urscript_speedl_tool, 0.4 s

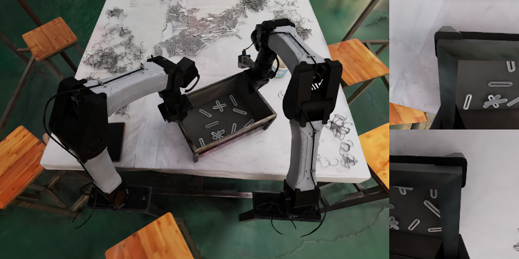R 206 636 487, -8 99 -11, 89 12 43, 11. L -77 634 356, 5 100 -4, 90 -2 43, 11. Camera 728, -3 89 45, 100 3 0

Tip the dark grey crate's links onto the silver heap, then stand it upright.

speedl(in_tool([0.035, 0.005, -0.124, -0.02, 0.27, -0.01]), a=5) # right
rq_move(255) # right
speedl(in_tool([0.045, 0.022, -0.122, -0.01, 0.25, 0.01]), a=5) # left
rq_move(255) # left
